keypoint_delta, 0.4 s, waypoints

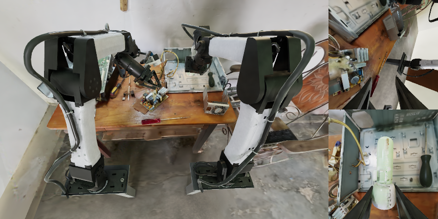R 146 446 571, -9 84 53, 99 10 1, 42. L -28 427 434, 75 64 -20, 48 -72 -51, 46. Camera 560, 2 81 58, 100 -2 0

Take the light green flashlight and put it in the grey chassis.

R550523554551506502467496502 L532502477461547489465520506
